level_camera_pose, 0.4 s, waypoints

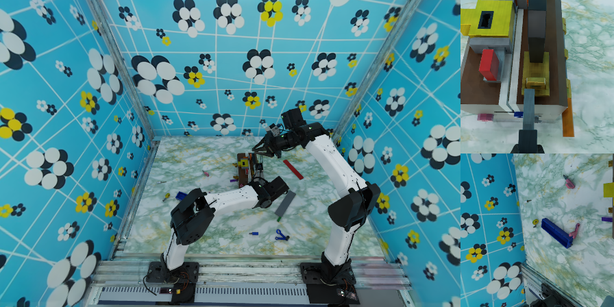R 100 582 506, -80 58 16, 57 82 -10, 16. L 108 756 451, -6 65 75, 100 3 5, 11. Camera 883, -1 77 64, 100 1 0
R525645377420558516557582490016 L527689363494565575600503505011

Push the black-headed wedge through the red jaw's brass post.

R525646377420558517557582491017 L528690363496566575600500504000
